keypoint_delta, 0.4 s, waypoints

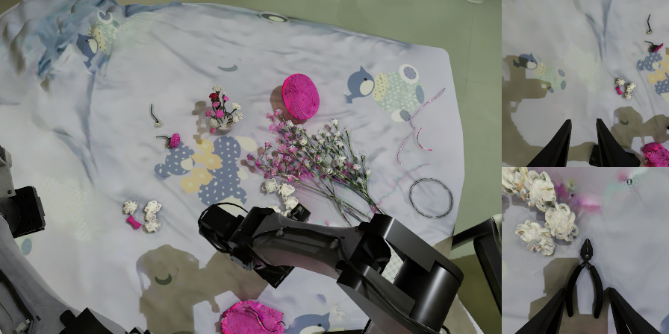R 40 871 217, 18 97 19, 73 -1 -68, 62. L -371 684 238, -11 94 34, 95 0 32, 36. Camera 886, 0 90 43, 100 0 0

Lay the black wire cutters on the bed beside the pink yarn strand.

R500502503505500489486501509 L500499500505501500496501499
